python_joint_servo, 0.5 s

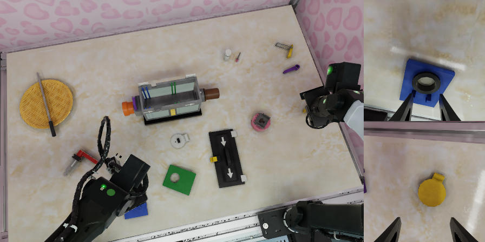R joints -21 93 56 -34 8 62, 310 -452 65, 24 -25 -94, -97 -12 -22, 64. L joints -43 85 45 -51 2 -58, 159 150 42, -4 0 -100, 27 -96 -1, 34. Camera 156 3 767, 27 -6 -96, -21 -98 0
right.servo_j([-0.366, 1.616, 0.973, -0.593, 0.141, 1.085])
right.gripper.move(0.064)
left.servo_j([-0.744, 1.489, 0.790, -0.882, 0.030, -1.018])
left.gripper.move(0.034)

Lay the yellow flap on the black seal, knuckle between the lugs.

right.servo_j([-0.375, 1.612, 0.973, -0.606, 0.210, 1.100])
left.gripper.move(0.033)
